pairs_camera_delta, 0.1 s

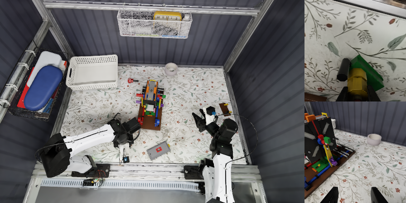R 240 60 865, -47 -63 62, 88 -41 26, 44. L -150 233 921, -1 45 89, -98 18 -10, 26. Camera 981, 2 -48 -88

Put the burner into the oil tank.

R: position x=+0 y=+0 z=+0 rotation rx=-0.1 ry=+0.0 rz=+0.0 grip=-1 | L: position x=+1 y=+1 z=+0 rotation rx=-0.2 ry=+0.1 rz=-0.2 grip=-26
